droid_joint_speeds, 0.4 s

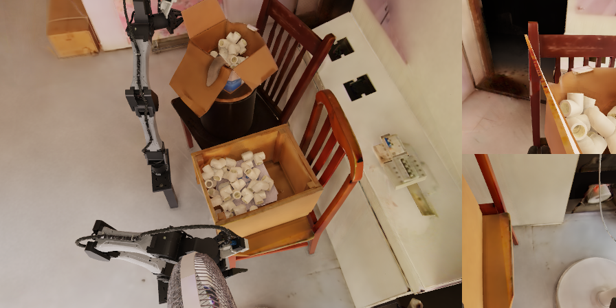R joints -19 50 64 -48 -14 -9, 269 -280 308, 85 -3 -53, -4 -100 0, 93. L joints 80 104 133 -46 60 15, 213 620 497, 93 33 -15, 34 -94 1, 4. Camera 194 -527 1348, 9 50 -86, 99 -17 0

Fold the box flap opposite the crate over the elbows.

[0.00, 0.00, 0.00, 0.00, 0.00, 0.00, 0.00, -0.41, -0.09, 0.22, -0.45, -0.53, 0.05, 0.96]
